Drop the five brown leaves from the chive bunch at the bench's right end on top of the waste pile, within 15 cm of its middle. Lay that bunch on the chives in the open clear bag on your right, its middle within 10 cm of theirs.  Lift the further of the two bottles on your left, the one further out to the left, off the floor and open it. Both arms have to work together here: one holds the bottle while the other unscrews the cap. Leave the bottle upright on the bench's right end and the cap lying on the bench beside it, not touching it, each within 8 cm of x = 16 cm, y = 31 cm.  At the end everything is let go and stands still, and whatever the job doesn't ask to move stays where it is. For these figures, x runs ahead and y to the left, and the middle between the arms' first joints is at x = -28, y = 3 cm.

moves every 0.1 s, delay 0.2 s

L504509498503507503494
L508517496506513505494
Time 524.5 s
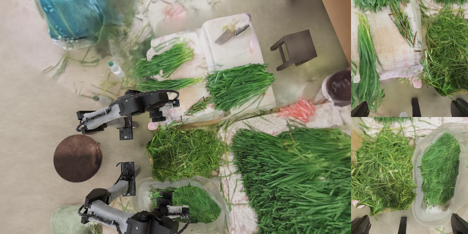C586 R497716163545589503507500400093 L486715274544590503510499401093

L512526495509520508490
L515529496510523508493
L516529497511525507490
L516527496511526507493
L516527496510527507489
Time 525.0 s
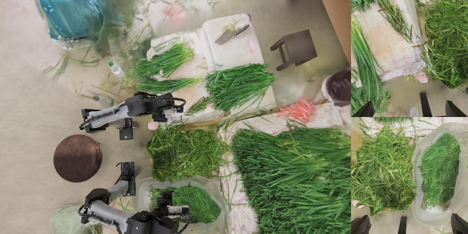C586 R497716163545589503507500400093 L490725272535594502488506401079

L517527496510527507493
L516529496509527507490
L515529496508528507493
L515528496507528507490
L515528495507528507493
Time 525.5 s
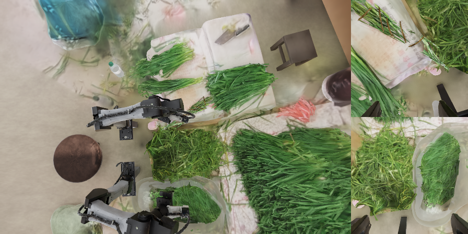C586 R497716163545589503507500400093 L495736269524597502456512411063

L515529494506528507490
L513530494506529508493
L513530495505529508490
L512530494504529508493
L512530494503529508490
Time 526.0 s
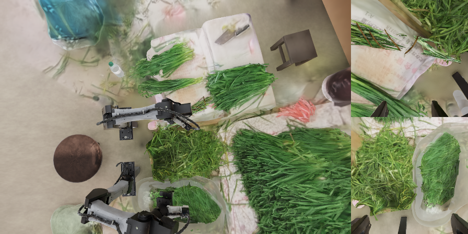C586 R497716163545589503507500400093 L501747267515599502428512432048

L512530493503529508493
L513533493502529508490
L513534493501529508493
L510522495501521505500
L508520497500517503495
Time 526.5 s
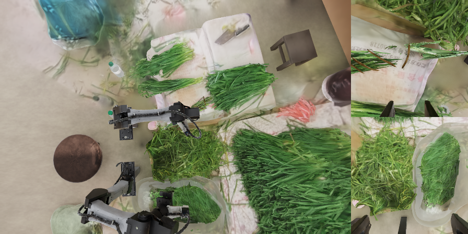C586 R497716163545589503507500400093 L506760265503600501408503460032

L507517497500513501495
L505520497500512502500
L502521496500510504500
L498521497499507504500
L497518497499505504500
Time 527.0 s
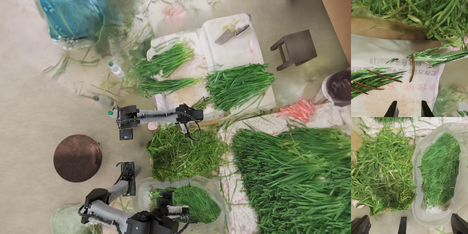C586 R497716163545589503507500400093 L510767265503600501403503476028

L496516498499503503500
L496515498499502503500
L495515498499502503500
L495515498499502503500
L496515498499501503500
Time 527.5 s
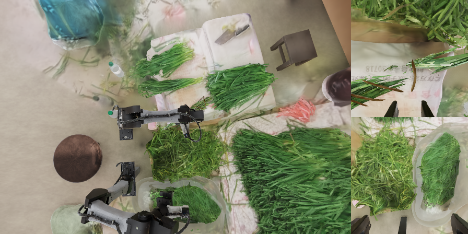C586 R497716163545589503507500400093 L510772264502600501402503479028

L495512498499501504500
L495509498499501504500
L494507498499501504500
L495506497499501503500
L494505498499501503500
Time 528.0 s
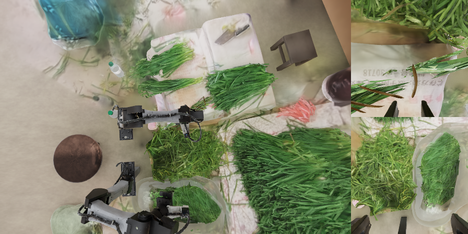C586 R497716163545589503507500400093 L511774264502600501402502480028

L494505498499501503500
L495504498
L497502498
L497501498
L498500498
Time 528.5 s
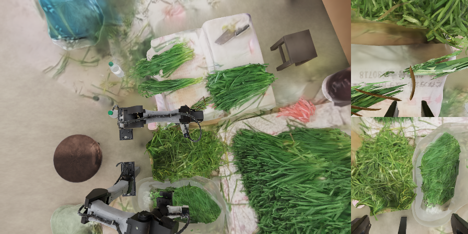C586 R497716163545589503507500400093 L510776264500600501402501480028

L498500498
L499500498
hold
hold
hold
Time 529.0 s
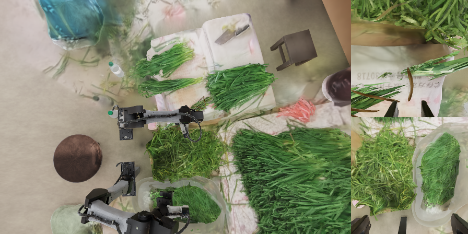C586 R497716163545589503507500400093 L509776264499600500402500481028

hold
L499502500
L498505500
L498506500
L502506500
L504506500
L505506500
L505508500
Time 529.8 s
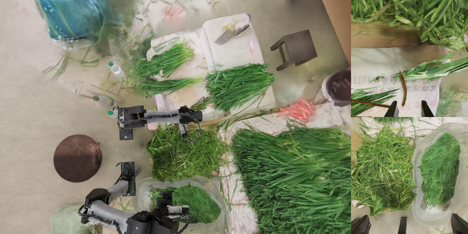C586 R497716163545589503507500400093 L507778264498600500402498481028

L506508501
L505508501
L505508501
L505508501
L506508501
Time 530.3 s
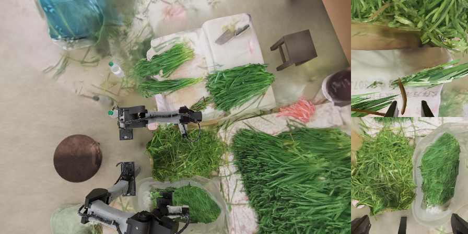C586 R497716163545589503507500400093 L507781264497600500402498481028

L505508501
L505509501
L505509501
L505511501
L505512502
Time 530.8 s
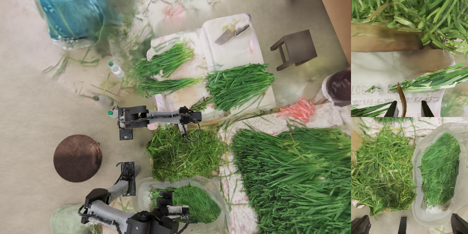C586 R497716163545589503507500400093 L507783263498600500402498481028

L504512502
L500500500500500500500
L500500500
hold
L502500501
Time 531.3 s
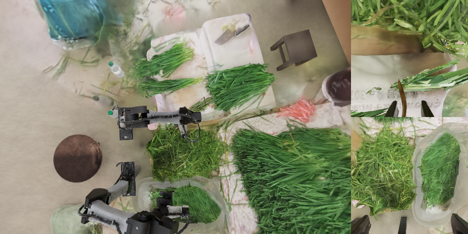C586 R497716163545589503507500400093 L508784263499600499402498481028

L502502501500500499493
L502504502500500499493
L502504503501500499475
L502504504501500499478
L500504504502500500493
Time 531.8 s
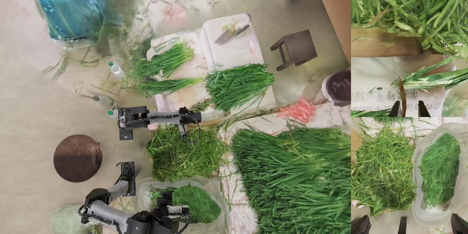C586 R497716163545589503507500400093 L508784262499600497402499482007

L500503504
L500503504
L500503504
L500478504
L500453504
L500454504
L500463502
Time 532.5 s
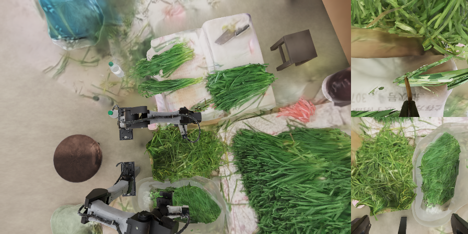C586 R497716163545589503507500400093 L508782262498600498402497482003

L496477501
L497484500
L501484501
L504485501500500496497
L505488501500500496497
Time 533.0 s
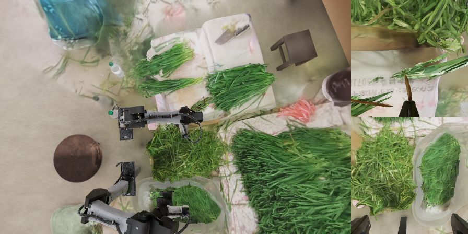C586 R497716163545589503507500400093 L507776262495600499402495482003

L503494500
hold
hold
hold
hold
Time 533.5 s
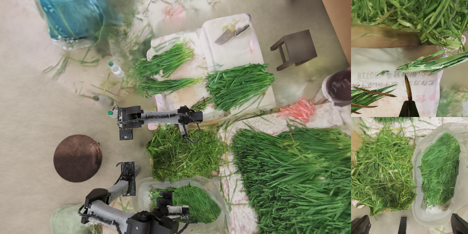C586 R497716163545589503507500400093 L508773262499600499402499482003

L503499488500493500497
L507497477500487500497
L510497466500481500497
L512499460501477501497
L509509460500473503497
L508519463500471504497
L506530468501473504497
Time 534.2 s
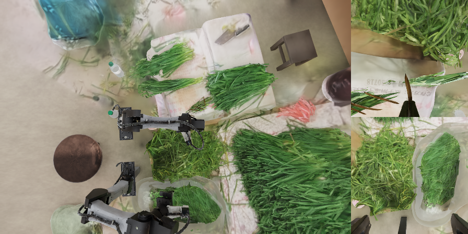C586 R497716163545589503507500400093 L512769250503600499406502466003

L508536471501475503497
L510540475501478501497
L510544479501480500497
L509548482501482500497
L506552484501484501497
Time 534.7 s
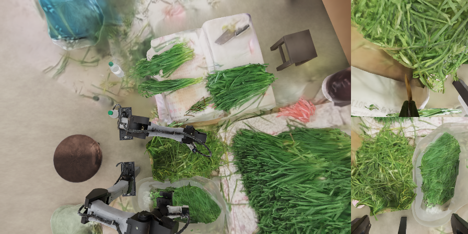C586 R497716163545589503507500400093 L514779238499600499417499444003

L506553484501486501497
L506553485501487501497
L506551485501488500497
L505550485501488500497
L502537490501491500519
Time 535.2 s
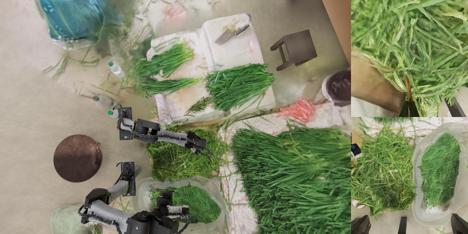C586 R497716163545589503507500400093 L516795232498600499427498432003

L501526495501493500519
L499516499501495500514
L498514500501497501500
L496514501502498502500
L495514501502498502500
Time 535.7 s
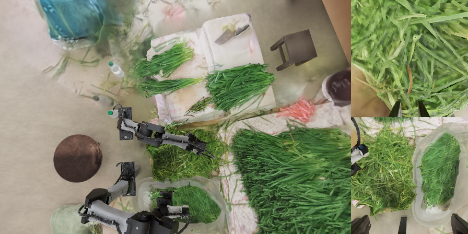C586 R497716163545589503507500400093 L518801229500600499431499428021

L496502507502496502500
L497488512501495502500
L500473516501493501500
L503461520500492500500
L507450522500491498500
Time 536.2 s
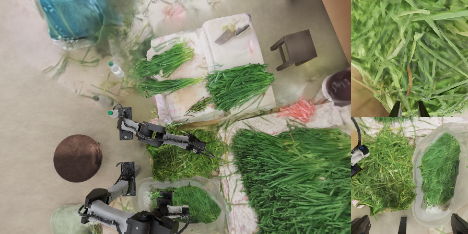C586 R497716163545589503507500400093 L516803231497600500434498425021

L510442521499491496500
L508442521500491496500
L505446522500491498500
L502451526500489499505
L502454530500488499505
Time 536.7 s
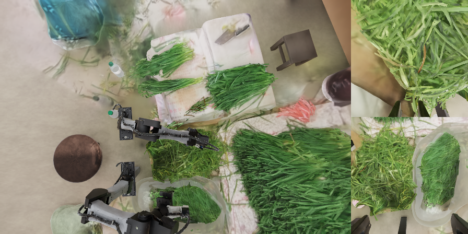C586 R497716163545589503507500400093 L519788238498600500443499418021

L501457534500486499500
L502459536500485499500
L503465539500484498500
L503471540500483498500
L502477541500483498500
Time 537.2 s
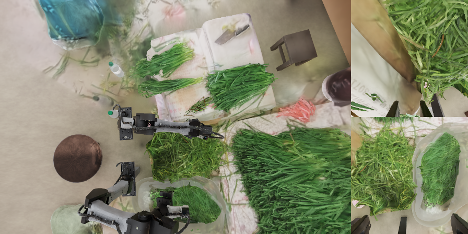C586 R497716163545589503507500400093 L520778251497600500459499409025

L504480540501483498500
L504483528501488498500
L504488525501489498500
L502494522500491499500
L502497522500491499500
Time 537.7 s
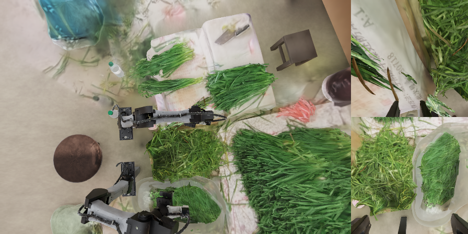C586 R497716163545589503507500400093 L521774266498600500478500403025

L503498521500492499500
L504502515500494499500
L504504509500496499500
L504506506
L503507506
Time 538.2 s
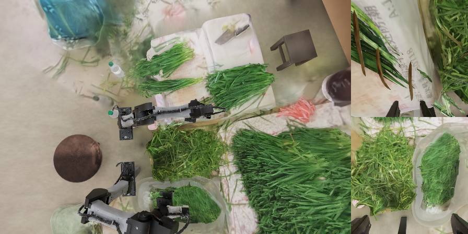C586 R497716163545589503507500400093 L521775271498600500486499401025

L502509506500498500500
L501511507
L500510506
L500506506
L500503505
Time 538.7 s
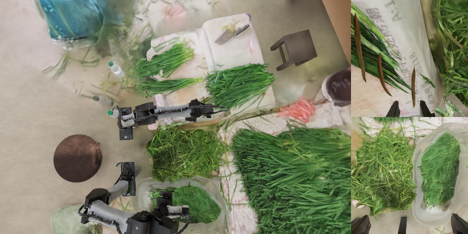C586 R497716163545589503507500400093 L522777272498600500487500401025

L500502504
L500502504
L499502504
L499501503
L499501502
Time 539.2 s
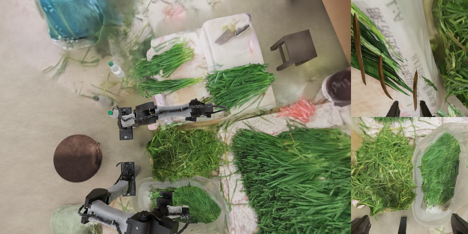C586 R497716163545589503507500400093 L522778273499600500488500401025

hold
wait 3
L498502498
L496503496
L496503495
L497501494
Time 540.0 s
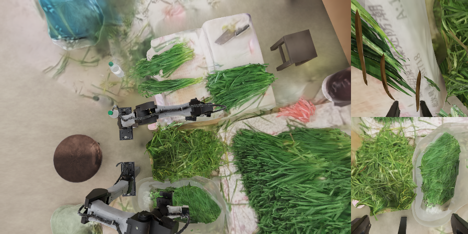C586 R497716163545589503507500400093 L521779273497600500488499401025

L499499494
L500497495500499497500
L502496495501499496500
L502497494501499496500
L502497494501500497500
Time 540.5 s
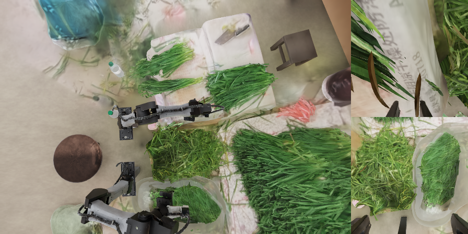C586 R497716163545589503507500400093 L519783273496600500489499401025

L500500500500500500500
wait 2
L501500498
L501502498500501500495
L501504498500500500495
L501504498500500500476
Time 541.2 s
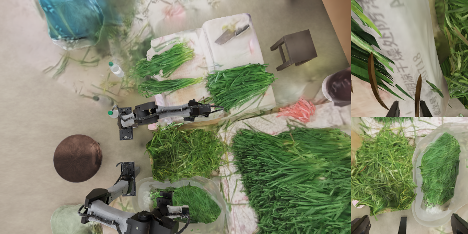C586 R497716163545589503507500400093 L519783273497600500490500401024

L500504499500500500478
L498505499500500501492
L498506498
L498505498
L498505498
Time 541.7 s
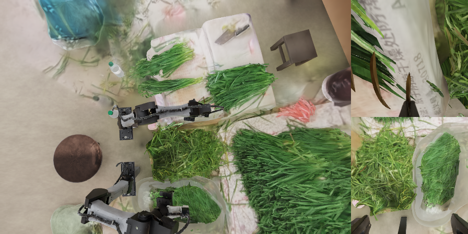C586 R497716163545589503507500400093 L520783273497600501490500401003

L498480498
L498455499
L500456499
L501465499
L495480498
L496484499
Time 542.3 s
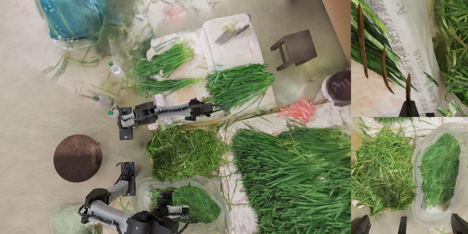C586 R497716163545589503507500400093 L521776273497600500490500401003

L500484499
L503485500500500496497
L504486500500500496497
L504488500500500496497
L504492500500500497497
